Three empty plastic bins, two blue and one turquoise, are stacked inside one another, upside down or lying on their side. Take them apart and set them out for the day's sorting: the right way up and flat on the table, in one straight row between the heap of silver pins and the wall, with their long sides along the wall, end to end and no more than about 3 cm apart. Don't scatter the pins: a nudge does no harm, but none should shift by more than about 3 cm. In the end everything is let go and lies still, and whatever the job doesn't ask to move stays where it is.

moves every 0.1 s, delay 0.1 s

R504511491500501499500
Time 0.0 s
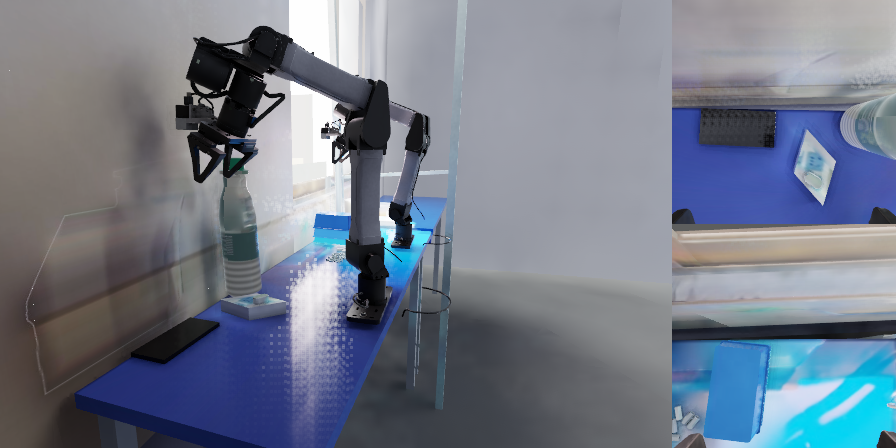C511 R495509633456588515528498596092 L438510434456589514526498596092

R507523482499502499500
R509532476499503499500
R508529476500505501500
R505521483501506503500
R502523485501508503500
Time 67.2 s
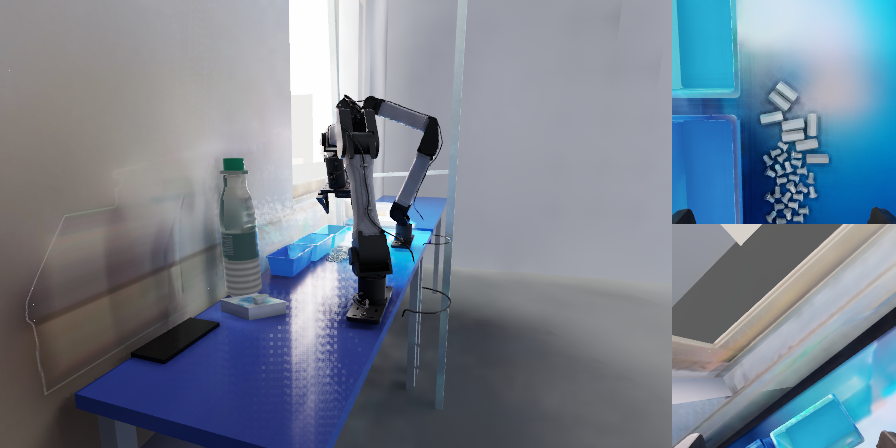C511 R489505627441576528572535560092 L500549567512595530595498469091

R506502497498500498500 L503495492499500497500
R506502497498500498500 L503495492499500497500
R506502497498500498500 L503495492499500497500
R505502497498500498500 L503495492499500497500
R505502497498500498500 L503495492499500497500
R505501497 L502495493
R504501497 L501495494
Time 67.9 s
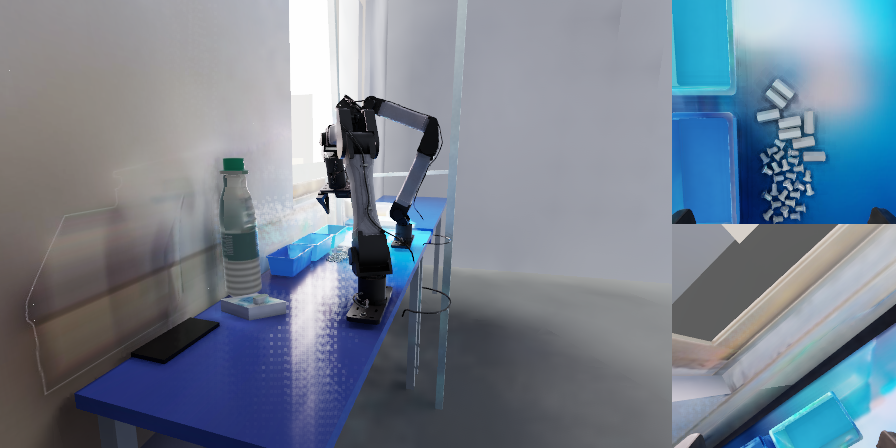C511 R489505627441576527572535560092 L500548566514595529595496469091

R504501498 L501497496
R504501498 L501499497
R504501498 L501501497
R504501498 L501501498
R504501498 L501501498
R504501498 L501501498
R504501498 L501501498
R504501498 L501501498
R504501498 L501501498
R504500498 L501501498
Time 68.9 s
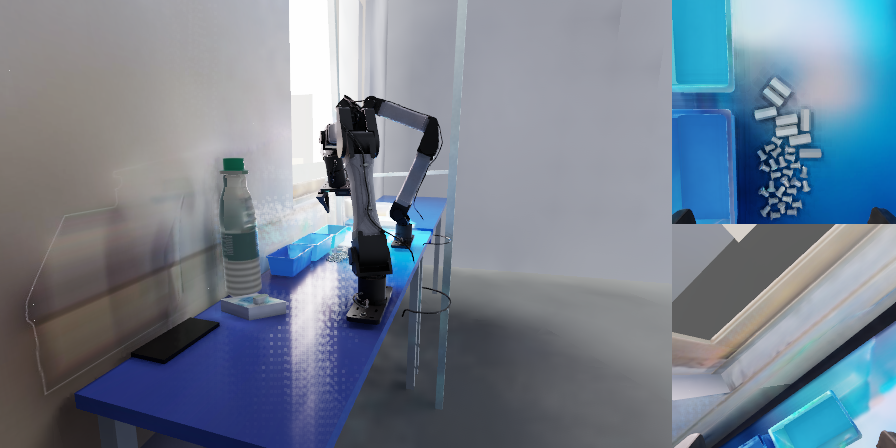C511 R489505627442577527573534560092 L501548566514594530595495469091

R503500499
R503499499
R503499498
R503499498
R502500498
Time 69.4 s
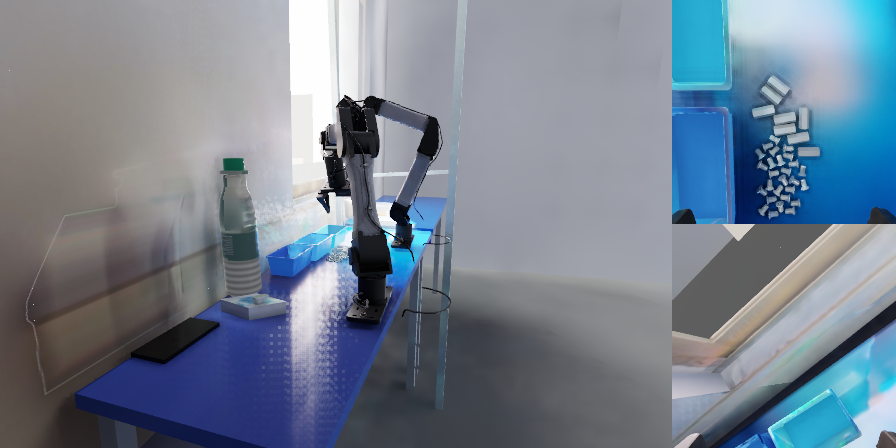C511 R489505627442577527573534560092 L501548565515594529595495469091

R503499499
R502500499
R503499499
R502499499
R502500499
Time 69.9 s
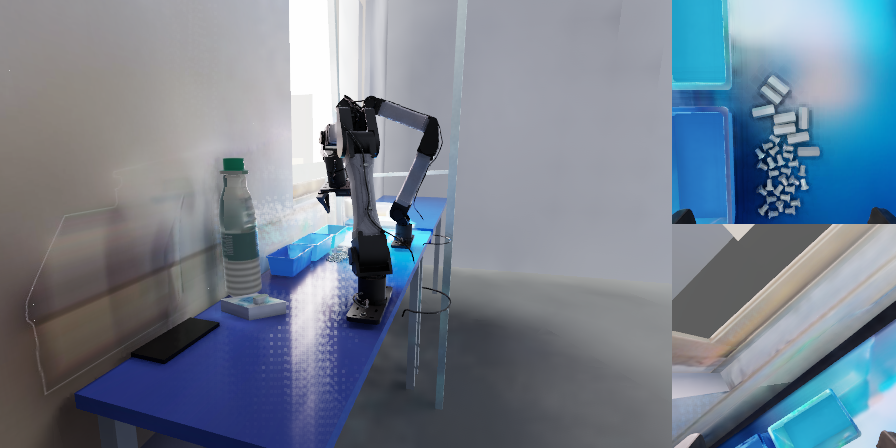C511 R489505627442577527573534560092 L501548565515594529595495469091

R502499499
R502500498
R502499498
R502500499
R503500499
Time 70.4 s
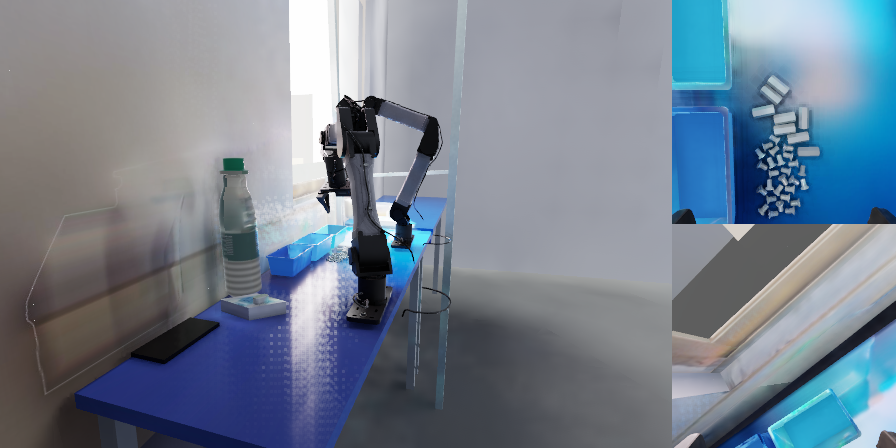C511 R489505627442577527573534560092 L501548565515594529595495469091

done
